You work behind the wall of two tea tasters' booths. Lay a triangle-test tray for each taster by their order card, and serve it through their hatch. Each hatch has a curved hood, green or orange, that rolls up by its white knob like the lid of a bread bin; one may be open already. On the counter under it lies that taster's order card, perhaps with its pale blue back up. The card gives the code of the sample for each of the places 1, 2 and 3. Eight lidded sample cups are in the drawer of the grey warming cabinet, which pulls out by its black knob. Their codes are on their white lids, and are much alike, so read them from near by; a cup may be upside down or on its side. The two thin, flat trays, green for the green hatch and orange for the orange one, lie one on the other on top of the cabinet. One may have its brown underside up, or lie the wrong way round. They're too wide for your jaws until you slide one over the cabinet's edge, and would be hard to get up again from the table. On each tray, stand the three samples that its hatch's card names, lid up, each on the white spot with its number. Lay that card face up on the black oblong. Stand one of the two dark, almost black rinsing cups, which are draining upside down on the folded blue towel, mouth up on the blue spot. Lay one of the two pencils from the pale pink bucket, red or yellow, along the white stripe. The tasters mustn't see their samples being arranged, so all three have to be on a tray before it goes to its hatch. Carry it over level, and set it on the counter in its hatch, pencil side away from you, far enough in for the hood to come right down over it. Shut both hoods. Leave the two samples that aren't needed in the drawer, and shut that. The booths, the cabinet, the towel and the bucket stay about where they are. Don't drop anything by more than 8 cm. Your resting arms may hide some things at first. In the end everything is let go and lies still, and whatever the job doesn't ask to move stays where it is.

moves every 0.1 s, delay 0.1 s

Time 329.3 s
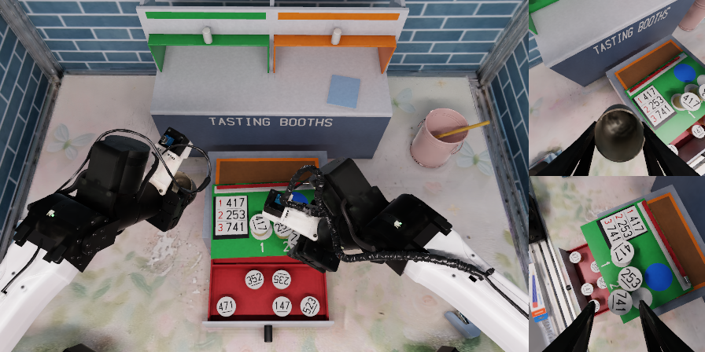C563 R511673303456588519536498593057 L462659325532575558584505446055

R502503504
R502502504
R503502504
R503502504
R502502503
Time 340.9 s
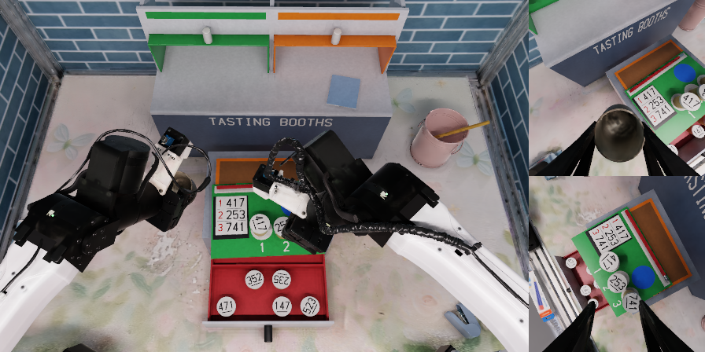C563 R509665309465591520544497590057 L462659325532575558584505446055

R498504502
R499502501
hold
hold
hold
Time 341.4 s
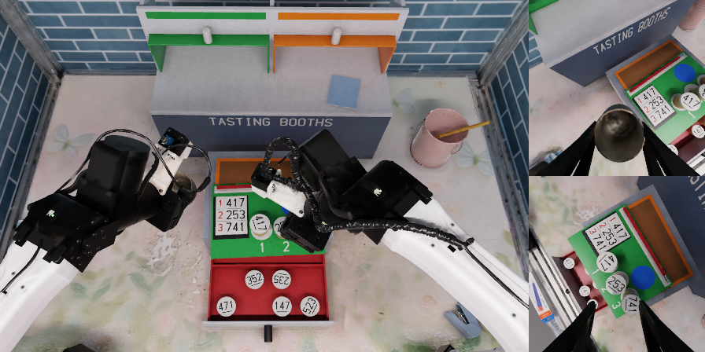C563 R509667309467592520546497589057 L462659325532575558584505446055

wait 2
R497502502
R494505504501500501500
R490513506
R487518508
R489518507
R492521505
R495519504
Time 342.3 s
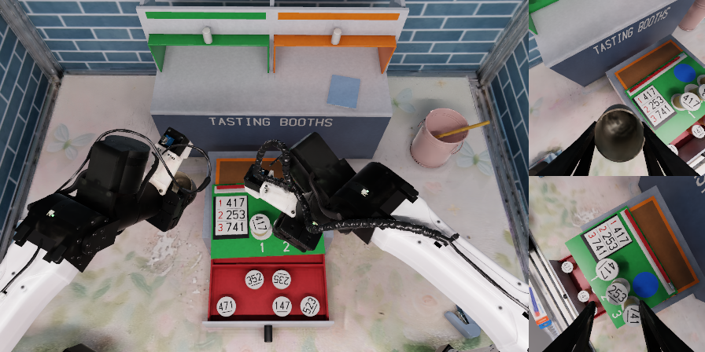C563 R506670311466592520545497589057 L462659325532575558584505446055

R496516503
R497515503
R497514503
R498516502
R499516501
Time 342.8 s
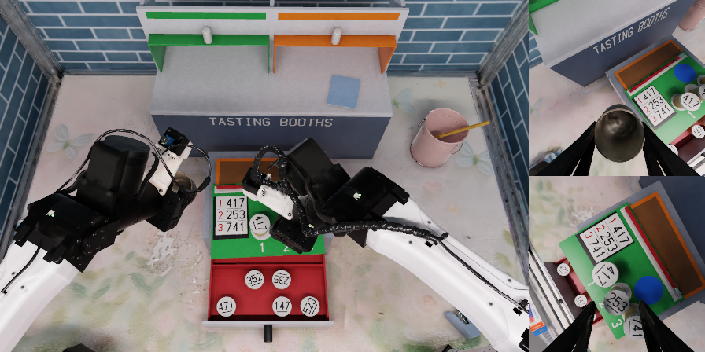C563 R505674311466592521546497589057 L462659325532575558584505446055

R500514500
R501514499499500499500
R501510499
R500508500
R500507500
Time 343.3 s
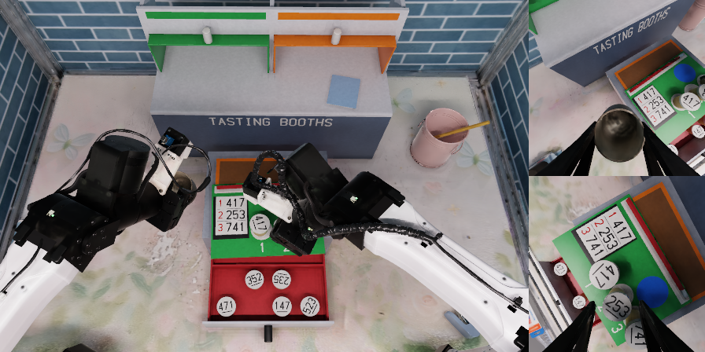C563 R505677311467592520546497589057 L462659325532575558584505446055

R500507500
R500507500
R500508500
R500507500
R500505500
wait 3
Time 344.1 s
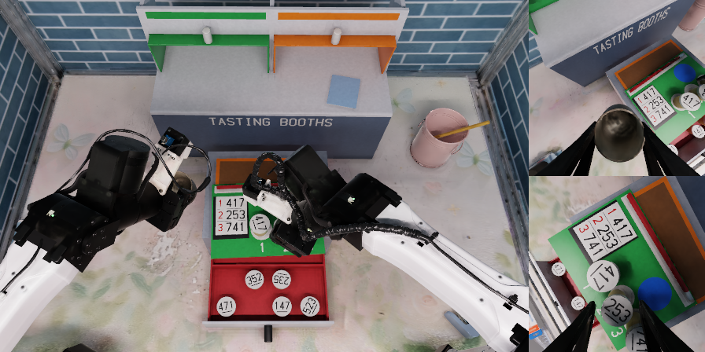C563 R505679311467592520546497589057 L462659325532575558584505446055

hold
hold
R501500499500500500495
R501500499500500500495
R500499500500500500490
R500498500501500500490
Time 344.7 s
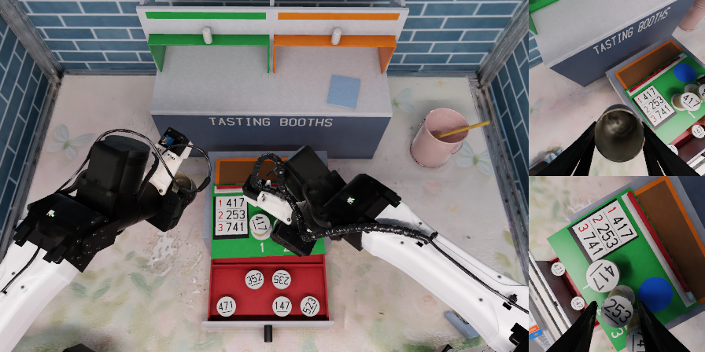C563 R506679311467592519546498589051 L462659325532575558584505446055

R500498500501500500490
R500498500501500500490
R500498500500500501490
R500498500500500501490
R500498500500500501490
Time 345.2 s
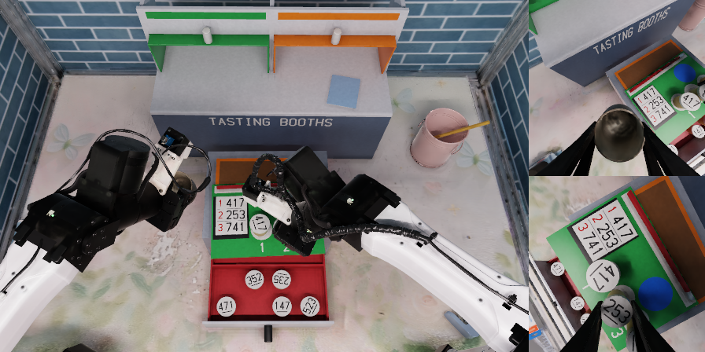C563 R506679311468593520546497589036 L462659325532575558584505446055

R500498500500500501495
R500498500500500501495
R500498500500500501495
R500498500500500501505
R500497499
R500496499500499500500
R501495500
R503494503
R503496504
R503499506
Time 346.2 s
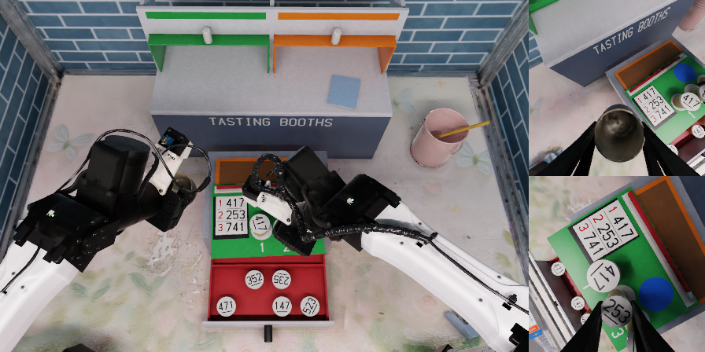C563 R506679311467592519546497589036 L462659325532575558584505446055

R502499505
R501499503
R500498502
R499498502
R500498502
R499499502
R500499502
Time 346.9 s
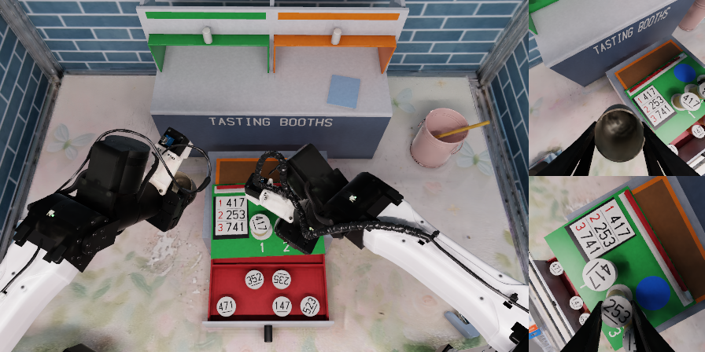C563 R506679311467592519545497589036 L462659325532575558584505446055

R500499502
hold
hold
R500502499
R500503499
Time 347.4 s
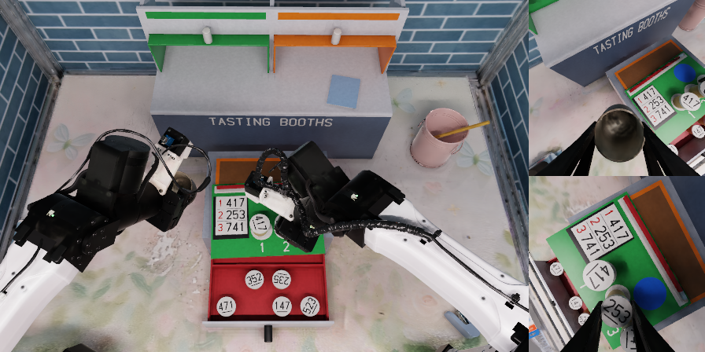C563 R506678312467592520545497589036 L462659325532575558584505446055

R500502500
hold
hold
hold
hold
R500500500500501501522
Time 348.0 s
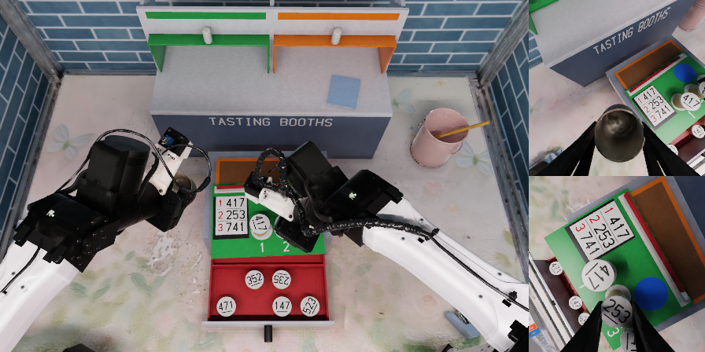C563 R506679312467592519545497589036 L462659325532575558584505446055

R500500500500501501522
R500500500500500501514
hold
hold
hold
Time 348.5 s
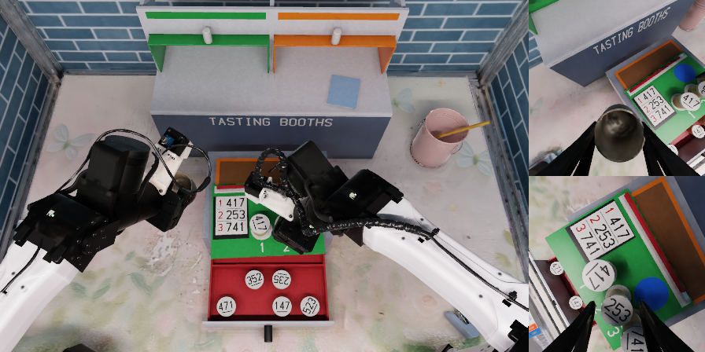C563 R506679312467592519545498589057 L462659325532575558584505446055

R501499499
R501497499500500499500
R504489495498500498500 L504501501499498500500
R507480493497500497500 L508501501498496500500
R508476497499501499500 L517501502497494500500
R509478500501503501500 L523500504496491500500
R518484502503505503500 L529499505496489500500
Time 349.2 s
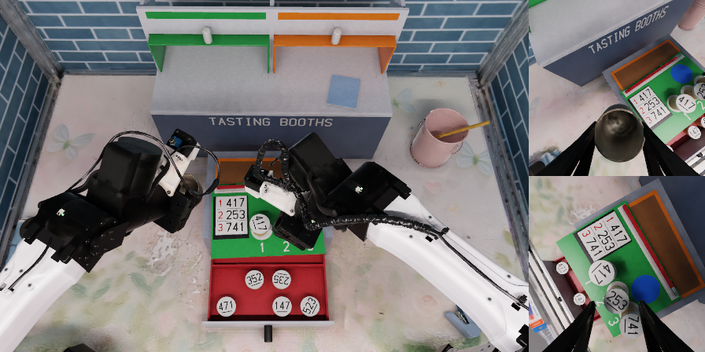C563 R507673312466592519545498589057 L466659324532576556585504447055

R525481503505507505500 L530499505496488500500
R532480502507508507500 L530500505495488501500
R533481502507508508500 L530500505495488501500
R533485501507508508500 L531501505495488502500
R533487502506508508500 L532502503495488502500
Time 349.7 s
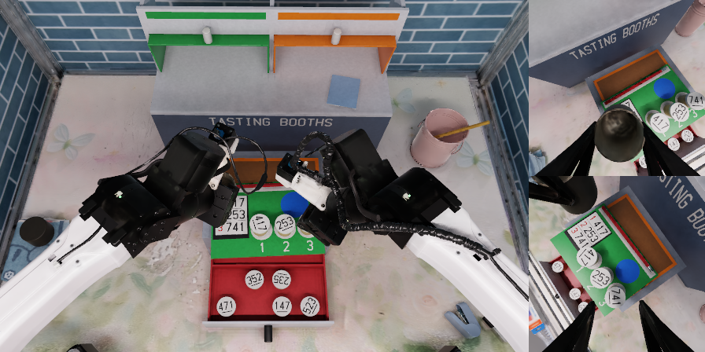C563 R518667314463588529555496583057 L481659325527579554588502453055

R534488500506508508500 L534503503494489502500
R534488500507507508500 L534504503494490503500
R524491499506504506500 L523505503496491503500
R523491499506504506500 L522507502496491503500
R525491499506505506500 L524508502495491504500
